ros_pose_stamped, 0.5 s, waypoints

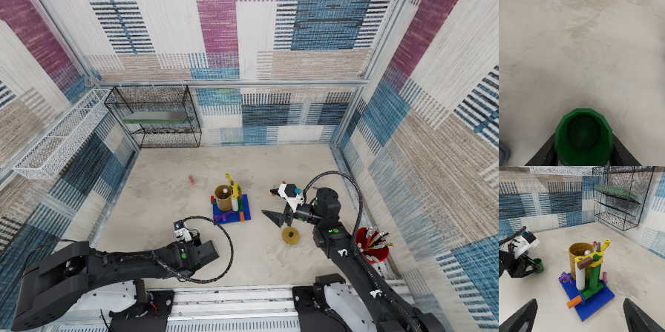R 257 -130 221, 42 89 -15, 90 -43 -2, 82. L 196 177 31, 66 26 -71, 37 -93 1, 43. Camera -45 -60 794, 62 -1 -78, -3 -100 -1
right_pose: {position: {x: 0.2573, y: -0.1303, z: 0.2209}, orientation: {x: -0.645, y: -0.398, z: -0.548, w: 0.355}}
right_gripper: {position: 0.0817}
left_pose: {position: {x: 0.1956, y: 0.1774, z: 0.0313}, orientation: {x: -0.908, y: -0.174, z: -0.375, w: 0.068}}
left_gripper: {position: 0.0435}

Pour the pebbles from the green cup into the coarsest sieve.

right_pose: {position: {x: 0.2573, y: -0.1303, z: 0.2206}, orientation: {x: -0.645, y: -0.397, z: -0.548, w: 0.355}}
right_gripper: {position: 0.0823}
left_pose: {position: {x: 0.1960, y: 0.1762, z: 0.0291}, orientation: {x: -0.908, y: -0.175, z: -0.375, w: 0.067}}
left_gripper: {position: 0.0000}
